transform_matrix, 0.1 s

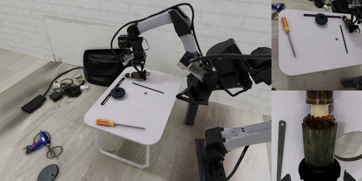R 334 -294 69, -18 2 -98, -6 -100 -1, 62. L 140 146 290, 64 -49 -59, -42 -87 27, 90. Camera 235 687 679, 11 -78 -61, -99 -14 0
right matrix: 0.982 -0.059 -0.179 0.334 -0.056 -0.998 0.025 -0.294 -0.180 -0.014 -0.984 0.069; gripper: 0.062
left matrix: 0.647 -0.415 0.639 0.140 -0.073 -0.869 -0.490 0.146 0.759 0.270 -0.593 0.290; gripper: 0.090

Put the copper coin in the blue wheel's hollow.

right matrix: 0.987 0.101 -0.123 0.339 0.103 -0.995 0.010 -0.276 -0.122 -0.023 -0.992 0.097; gripper: 0.058
left matrix: 0.647 -0.416 0.639 0.140 -0.075 -0.869 -0.490 0.145 0.759 0.269 -0.593 0.290
